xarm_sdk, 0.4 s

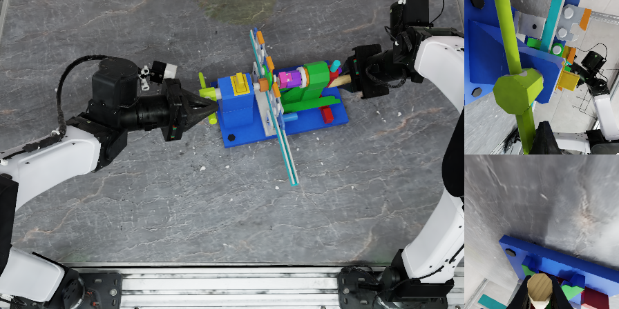R 430 -244 50, 25 41 -88, -91 -20 -35, 20. L 325 37 137, 26 -90 -34, 32 -26 91, 0. Camera 3 6 815, 32 -1 -95, -1 -100 1
right.set_servo_cartesian([429.8, -243.6, 49.7, -158.1, 19.3, -70.3])
right.set_gripper_position(179)
left.set_servo_cartesian([325.3, 36.6, 137.5, 110.6, 12.6, 20.9])
left.set_gripper_position(0)

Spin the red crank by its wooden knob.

right.set_servo_cartesian([426.7, -244.9, 50.8, -158.9, 19.1, -70.8])
right.set_gripper_position(129)
